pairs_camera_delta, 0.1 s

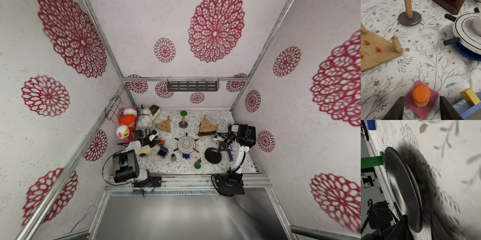R 349 275 904, -63 77 11, 47 26 84, 28. L -200 173 898, 66 -2 75, 60 61 -52, 46. Camera 897, -1 -64 -77

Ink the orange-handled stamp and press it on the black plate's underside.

R: position x=-16 y=+3 z=+0 rotation rx=+3.1 ry=+1.5 rz=-0.6 grip=-1 | L: position x=+12 y=+1 z=+21 rotation rx=+0.0 ry=-1.4 rz=-0.8 grip=+1
